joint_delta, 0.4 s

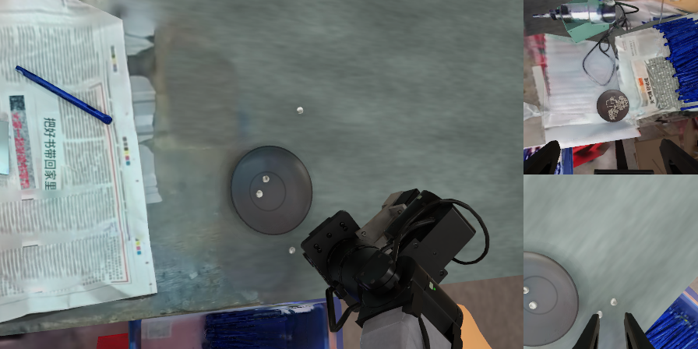R joints -34 121 93 -43 3 6, 390 -520 54, 23 -20 -95, -66 -75 0, 26. L joints 12 77 99 -85 6 11, 276 295 309, 45 0 -90, 0 -100 0, 92. Camera 333 -144 715, 19 -38 -91, 10 -91 40

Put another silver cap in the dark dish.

R495539513489493493501
